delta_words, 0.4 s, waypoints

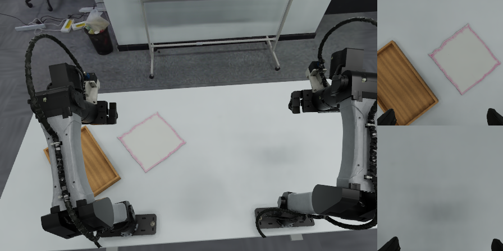R 354 574 440, -1 88 48, 100 -1 2, 93. L -292 571 410, -2 88 48, 100 1 3, 93. Camera 891, -2 84 54, 100 3 0

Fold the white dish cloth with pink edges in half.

L right 29 down 26 away 19 tipnear 3 ccw 3 tipright 4 close 18
